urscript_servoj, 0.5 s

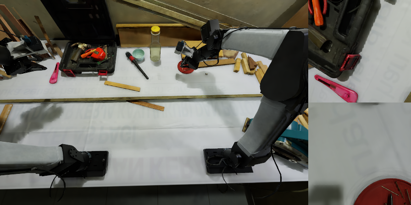R joints 9 126 93 -36 -25 -56, 478 -163 62, 25 47 -85, 93 -37 8, 16. L joints 30 99 90 -61 20 96, 369 459 204, 45 -13 -88, -84 -38 -38, 35. Camera 63 10 539, 36 -1 -93, -2 -100 0
servoj([0.1514, 2.1925, 1.6204, -0.6352, -0.4380, -0.9848]) # right
rq_move(213) # right
servoj([0.5307, 1.7271, 1.5683, -1.0570, 0.3528, 1.6703]) # left
rq_move(160) # left

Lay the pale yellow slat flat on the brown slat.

servoj([0.3602, 2.1300, 1.6482, -0.7065, -0.3235, -0.8072]) # right
rq_move(210) # right
rq_move(158) # left
